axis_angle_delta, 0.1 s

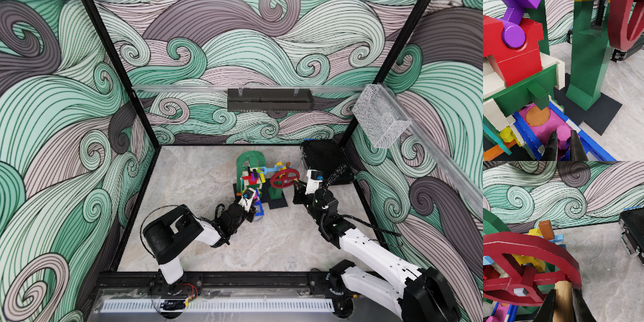R 329 -175 207, 94 24 -25, 17 -95 -26, 16. L 309 1 103, 79 -55 -26, -57 -82 -1, 13. Camera -126 57 887, 64 0 -76, 0 -100 0

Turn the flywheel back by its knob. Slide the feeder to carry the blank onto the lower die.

right position: 0.0 0.0 0.0; rotation: -0.41 0.91 0.07 0.1; gripper: 0.0
left position: 0.7 0.1 0.0; rotation: 0.13 0.74 0.66 0.7; gripper: 1.0
